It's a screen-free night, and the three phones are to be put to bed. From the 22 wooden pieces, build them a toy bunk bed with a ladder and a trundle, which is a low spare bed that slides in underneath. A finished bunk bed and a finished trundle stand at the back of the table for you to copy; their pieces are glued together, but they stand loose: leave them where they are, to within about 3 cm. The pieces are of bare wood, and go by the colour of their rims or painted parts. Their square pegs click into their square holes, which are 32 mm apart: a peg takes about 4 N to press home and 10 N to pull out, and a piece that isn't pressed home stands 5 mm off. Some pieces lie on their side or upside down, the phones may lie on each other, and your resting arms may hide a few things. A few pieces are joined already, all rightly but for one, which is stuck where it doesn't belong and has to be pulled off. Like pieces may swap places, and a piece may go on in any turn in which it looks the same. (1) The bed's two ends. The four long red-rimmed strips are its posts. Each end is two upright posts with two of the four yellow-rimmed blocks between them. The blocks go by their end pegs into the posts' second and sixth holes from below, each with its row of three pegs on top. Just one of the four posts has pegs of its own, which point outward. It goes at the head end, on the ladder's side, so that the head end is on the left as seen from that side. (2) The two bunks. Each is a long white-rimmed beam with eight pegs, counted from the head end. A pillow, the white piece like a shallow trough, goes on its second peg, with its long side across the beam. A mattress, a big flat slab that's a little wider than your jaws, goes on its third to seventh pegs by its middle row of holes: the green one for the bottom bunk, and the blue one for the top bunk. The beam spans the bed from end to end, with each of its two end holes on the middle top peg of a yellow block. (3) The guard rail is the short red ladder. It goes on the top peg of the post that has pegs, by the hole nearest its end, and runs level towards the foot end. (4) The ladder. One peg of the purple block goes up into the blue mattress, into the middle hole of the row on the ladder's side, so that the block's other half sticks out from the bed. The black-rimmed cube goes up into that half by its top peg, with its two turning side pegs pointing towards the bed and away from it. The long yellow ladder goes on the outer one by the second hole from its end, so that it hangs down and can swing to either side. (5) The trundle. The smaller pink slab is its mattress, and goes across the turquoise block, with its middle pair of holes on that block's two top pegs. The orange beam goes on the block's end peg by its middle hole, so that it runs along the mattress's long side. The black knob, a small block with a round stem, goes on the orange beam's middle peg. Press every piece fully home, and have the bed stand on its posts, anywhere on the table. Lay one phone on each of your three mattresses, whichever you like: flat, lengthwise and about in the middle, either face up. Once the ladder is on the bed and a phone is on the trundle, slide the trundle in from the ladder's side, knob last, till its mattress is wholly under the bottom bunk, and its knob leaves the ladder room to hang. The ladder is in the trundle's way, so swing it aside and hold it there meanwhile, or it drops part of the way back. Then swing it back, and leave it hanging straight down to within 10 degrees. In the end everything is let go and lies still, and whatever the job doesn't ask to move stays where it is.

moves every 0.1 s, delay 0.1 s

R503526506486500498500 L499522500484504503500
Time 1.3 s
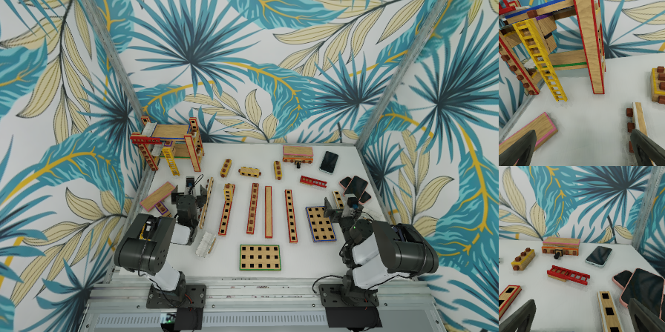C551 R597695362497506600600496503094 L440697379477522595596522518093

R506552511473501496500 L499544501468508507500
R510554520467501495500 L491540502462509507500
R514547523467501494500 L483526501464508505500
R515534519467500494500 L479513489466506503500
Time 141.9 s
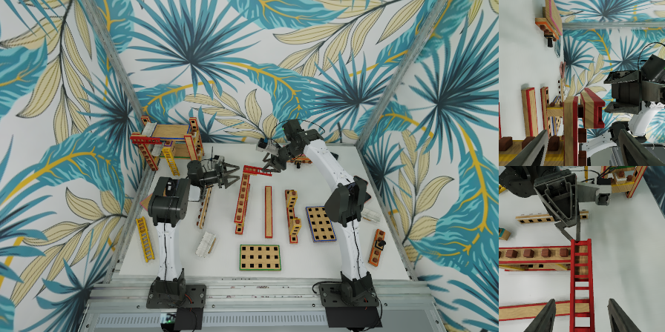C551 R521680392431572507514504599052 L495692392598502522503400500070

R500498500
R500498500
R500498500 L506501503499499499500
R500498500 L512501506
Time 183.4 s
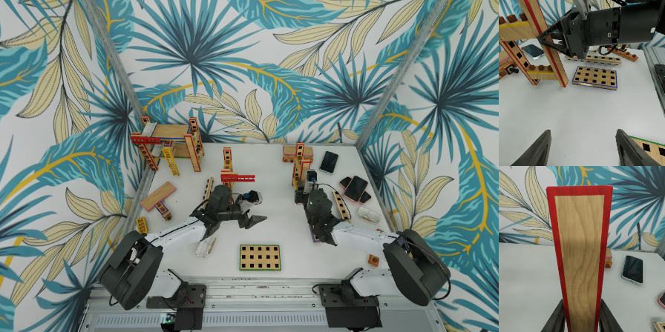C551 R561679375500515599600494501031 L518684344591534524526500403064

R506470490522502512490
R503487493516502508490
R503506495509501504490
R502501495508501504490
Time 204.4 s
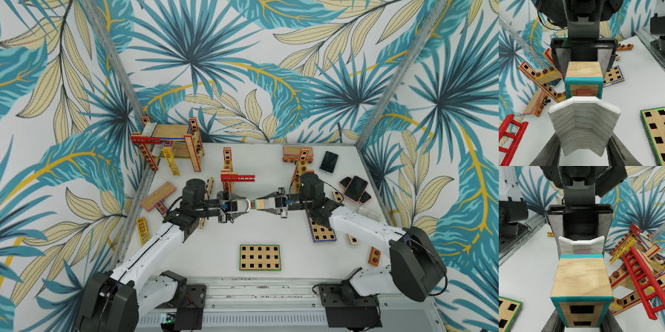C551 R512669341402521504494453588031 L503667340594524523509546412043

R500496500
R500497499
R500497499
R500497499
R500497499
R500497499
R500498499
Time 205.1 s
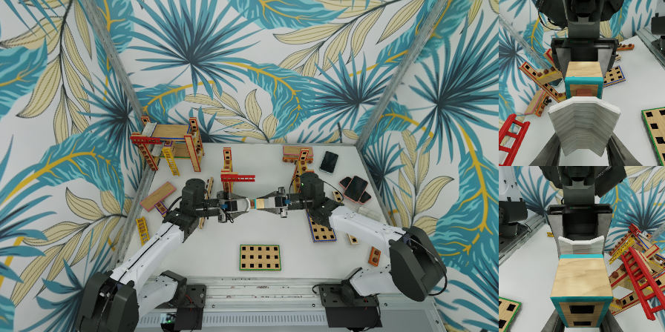C551 R512669341402520505494453588031 L503667341594524523509547412043

R500498499
R500499499
R500499498
R500499498
R500499498
R500499498
R507504506498504498490 L494505504498496501490
R514510514497508496490 L487509510497492503490
R521516521495512494490 L482513514496488504490
R525520524494514493490 L478516517495485505490
R526521525493515492490 L477516518495485506490
R524521523493514492490 L478517516495486506490
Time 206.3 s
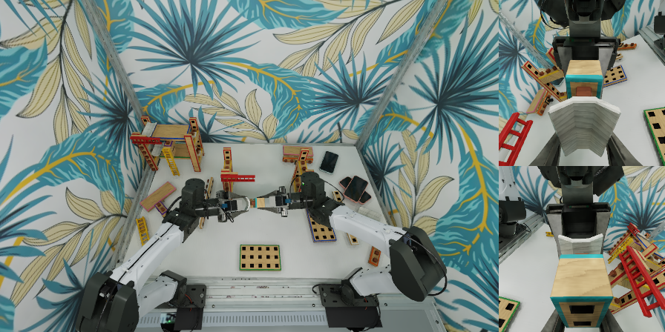C551 R515670346403521510499454589031 L499667345591526532517548414043

R512518509495509494490 L490515503494494503490
R506515504496507495490 L496511496495499502490
R506514504497507495490 L498510495495500501490
R505509499499503497490 L498506489496504500490
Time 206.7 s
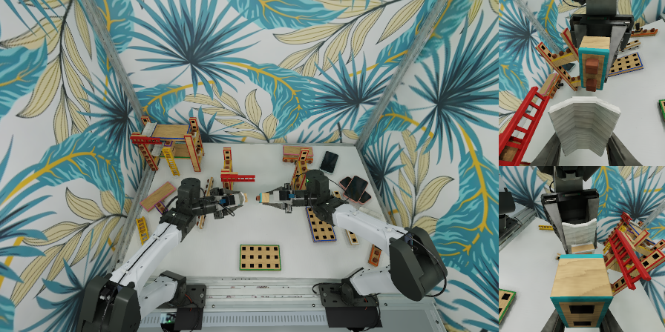C551 R517671347403523512501456590031 L497669347588529537521547414043

R505506494500500498490 L498503486498507498490
R504503490501498499490 L499500483499509498490
R504505491 L501500485499509498490
R504505491500498499490 L502501484499509498490
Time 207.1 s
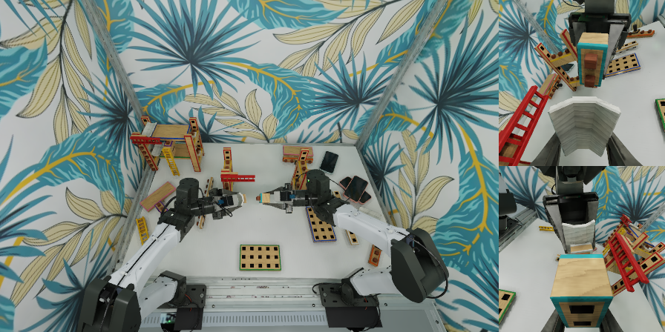C551 R517669346403521511500454589031 L496668346590528534518547414043

R503507491499497499490 L501500485499509498490
R503506490499497499490 L501499485500509497490
R503505489499497499490 L501498485500509497490
R503504489500497500490 L501497485500509497490
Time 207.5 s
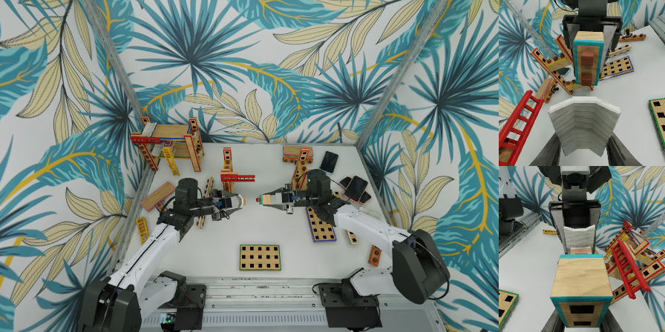C551 R517668344402519507497452588031 L496667344592526530515547413043

R502505490500497499490 L501498486500508498490
R502508493 L501499488499507498490
R502509496 L501500490499506499490
R502510497498501498490 L501500491499505499490
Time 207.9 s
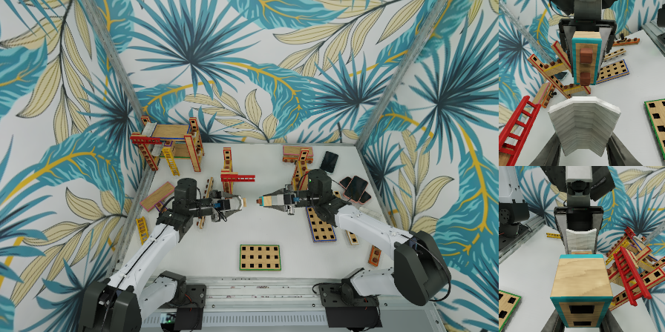C551 R517666342402518503494451587031 L496667342593525527512548413043

R502510498497501498490 L501500492499504499490
R502510498497502498490 L501499493499504499490
R502509498498502498490 L500499494500503499490
R502507499 L500499496
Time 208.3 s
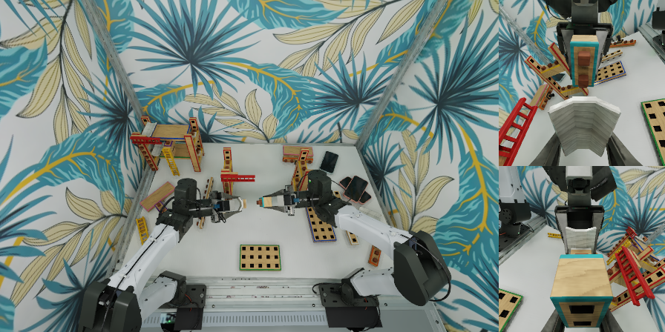C551 R517668341402519503493452587031 L497667341594525524510547412043

R501503501 L500499498
R501502502
R500502502
hold
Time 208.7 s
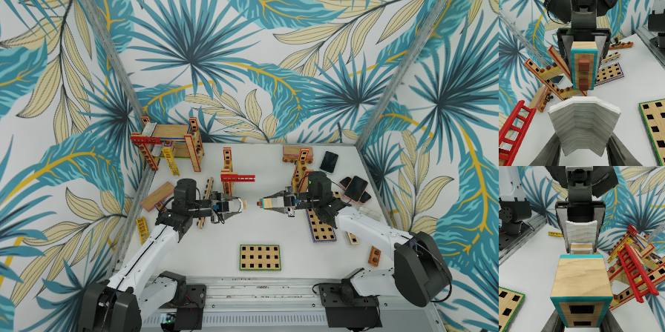C551 R518669341402519504494452588031 L497666340594524523510548413043

hold
hold
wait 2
R503527508502507485490 L490501499
R507554517505514470490 L480500498
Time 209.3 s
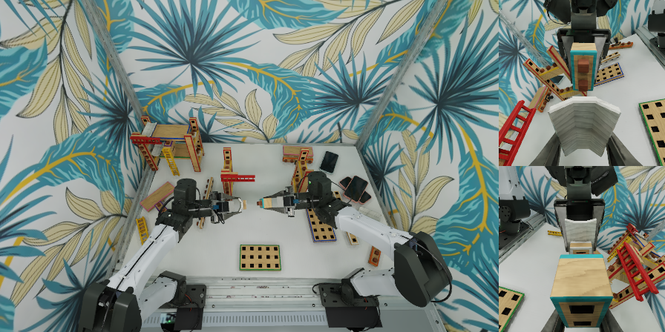C551 R518670342403522506495452588031 L496667340594524524510548413043

R512564514508514461490 L482500498
R518561510510511458490 L492499495
R525555504510506457490 L501498494499503499490
R530551500510502457490 L502497496
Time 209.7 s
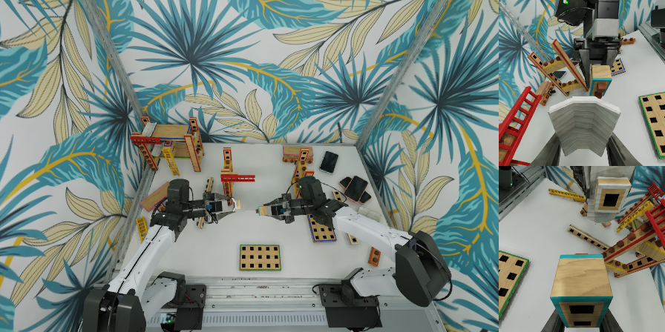C551 R521687342418555518485450586031 L491668341593525525511547412043

R535545496510497457490 L502496497
R539541493509494458490 L502496498
R543534491508491458490 L502497498
R545528490508489459490 L501497499
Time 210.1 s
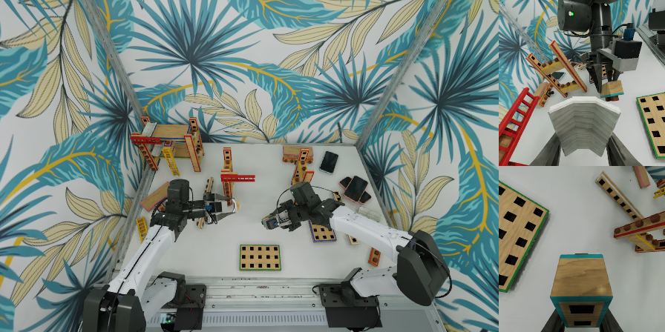C551 R531699339445581521462454580031 L491667340594525524511546412043

R546522489507487459490 L500497500
R548518488506485459490 L500497501
R549512489505483460490 L500498501
R550508489504482460490
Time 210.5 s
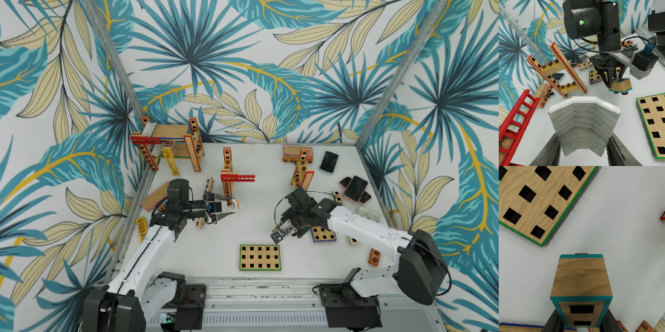C551 R543704335476595521436468570031 L491666340594524524511547412043

R544503492504482464490
R538500494503482467490
R529501498503485474490
R522503501502488480490
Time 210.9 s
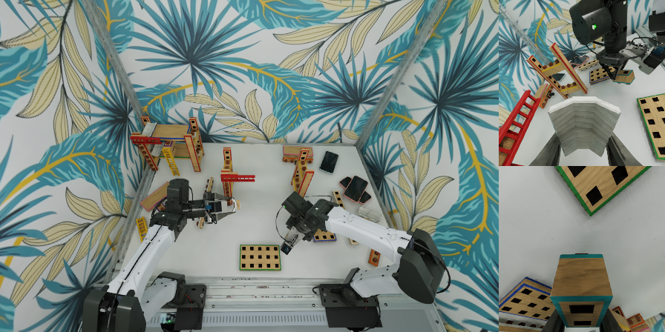C551 R553705332500597524419486557031 L491666340594524524511547412043

R513509504502492486490
R507516505502494491490
R509527498498496491490
R513534491495497490490
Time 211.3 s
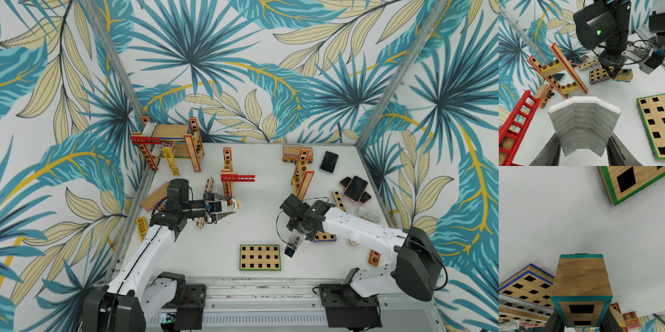C551 R556708333507596527415492551031 L491666340594524524511547412043

R511526492495498492490
R507515495497498495490
R503505500499499497490
R503503500499499497490
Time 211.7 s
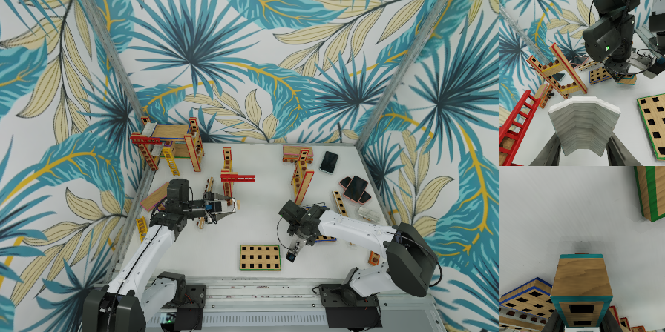C551 R557713331511597524414497551031 L491666340594524524511547412043

R504503499499499496490
R504504498498499496490
R504504498498499497490
R504503498498499497490
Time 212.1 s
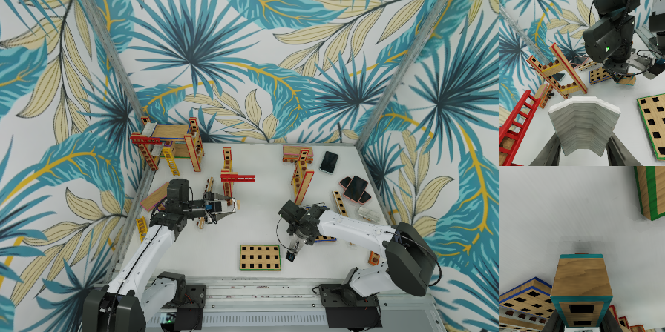C551 R557714331512596524414498551031 L491666340594524524511547412043

R503501498
R503500499
R502500499
hold
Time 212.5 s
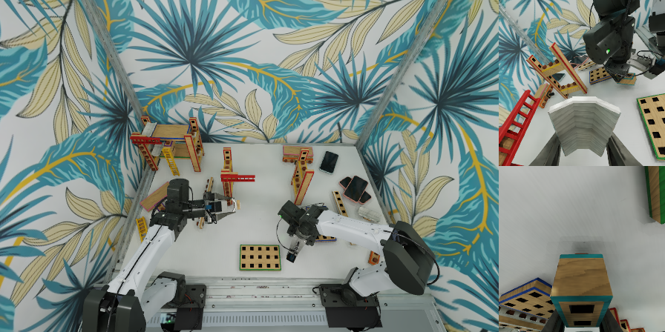C551 R558714331513596523413500550031 L491666340594524524511547412043

hold
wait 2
R498502503501501502490
R496505504502501502490
R495507505503501503490
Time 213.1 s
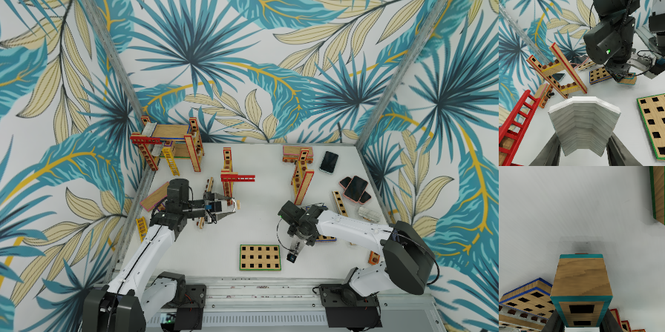C551 R558715331514596523413501550031 L491666340594524524511547412043

R497509503502501502490
R501510501501501501490
R502510499500501500490
R502509499
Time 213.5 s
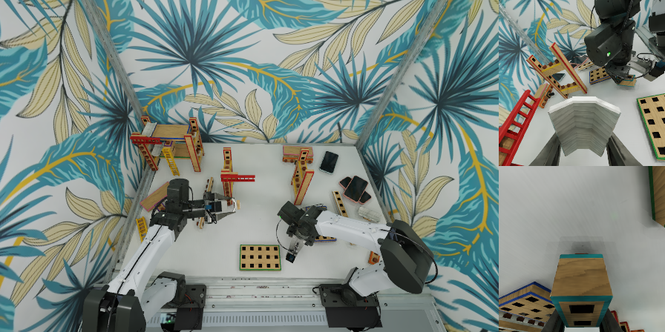C551 R558717331513596523413500550031 L491666340594524524511547412043

R502507500
R501505500
R501503501
R500503501
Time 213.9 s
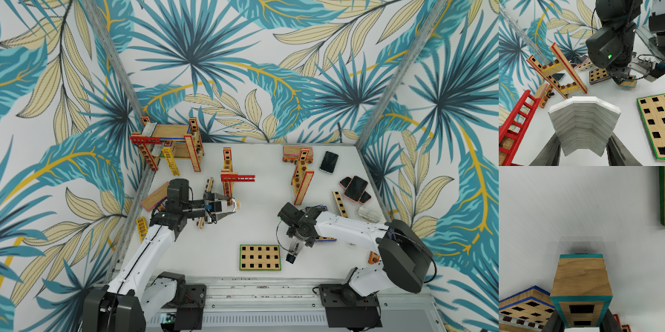C551 R558718331513596523413500550031 L491666340594524524511547412043

R501503501
R501503500
R501503500
hold
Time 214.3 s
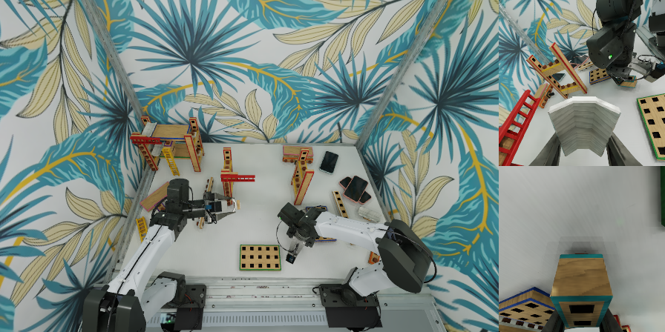C551 R558718331513596523413500550031 L491666340594524524511547412043

hold
hold
R499500501500501500523
R499500501500501500523
R499500500500501500521
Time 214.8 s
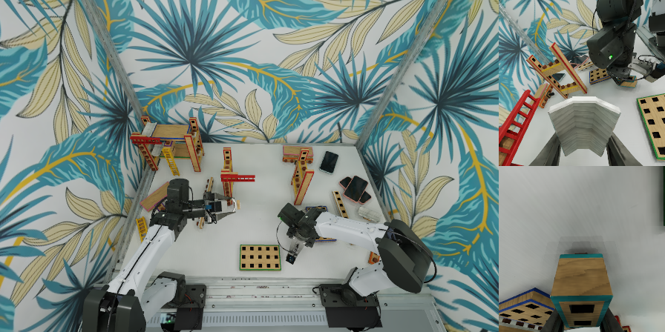C551 R558718331513596523413499550051 L491666340594524524511547412043

hold
hold
hold
hold
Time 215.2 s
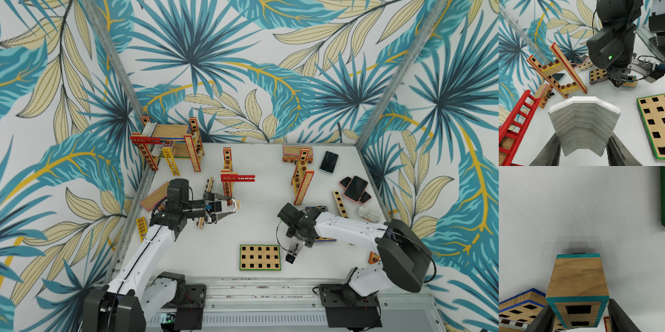C551 R558718331513596524414499550052 L491666340594524524511547412043

hold
hold
hold
hold
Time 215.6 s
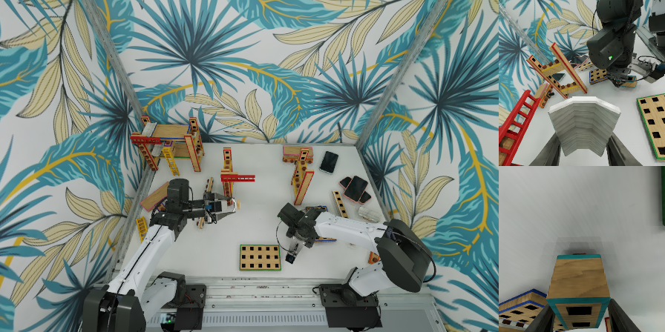C551 R558718331513596523414500551052 L491666340594524524511547412043

hold
hold
hold
R499499502
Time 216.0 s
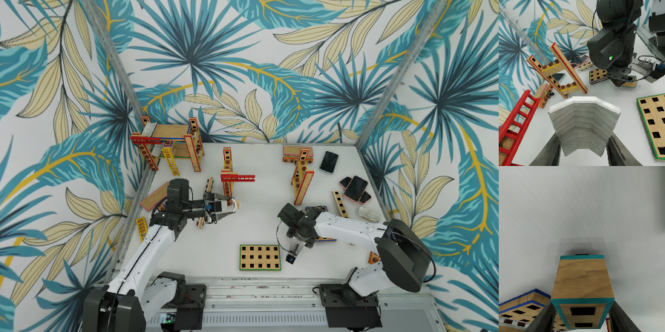C551 R559719330514596523414500551052 L491666340594524524511547412043

R501488494498501499500
R502477486497502497500
R500468485497506499500
R499465486498509502500
R501461497500518507500
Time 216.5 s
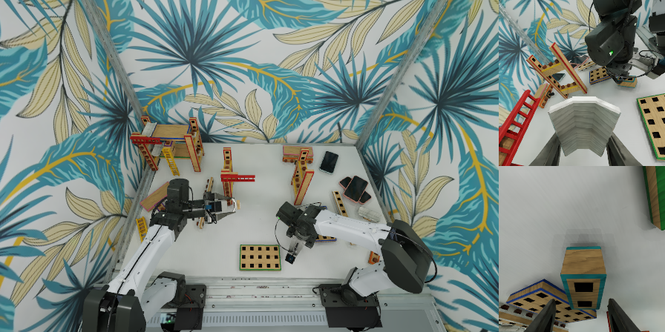C551 R558711329516597520416502554052 L491666340594524524511547412043

R503459506501524510500
R506458514501531513500
R510458519502534514500
R513460518502535515500
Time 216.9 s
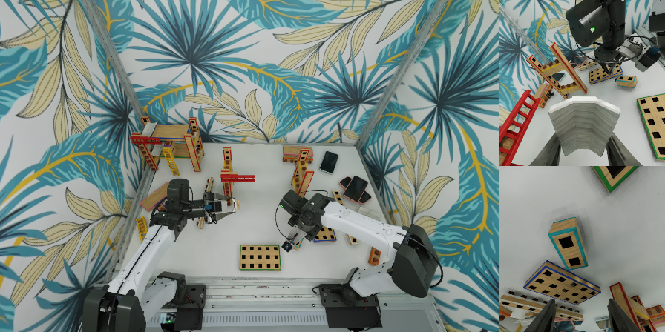C551 R559699334512597520434492575052 L491666340594524524511547412043

R514461516502535515500
R515462514502536516500
R516462514503536516500
R517462513503536516500
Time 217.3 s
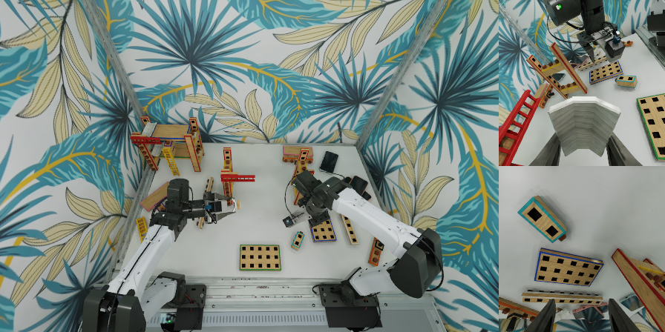C551 R565687341507598521468483593052 L491666340594524524511547412043

R518462512503536516500
R520462511504536516500
R521464510504536516500
R522467508503536516500
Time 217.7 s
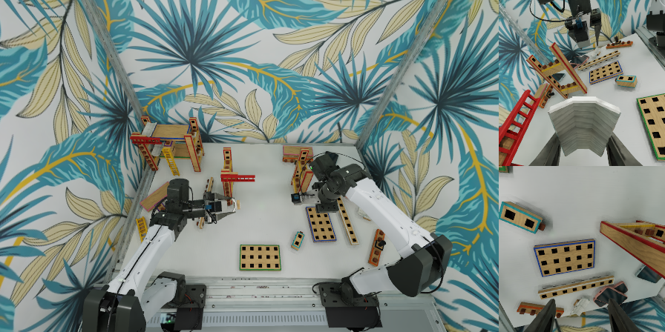C551 R573677347504597523507477597052 L491666340594524524511547412043

R522468508503536515500
R522473509502536514500
R523477510500536514500
R525486513498537513500
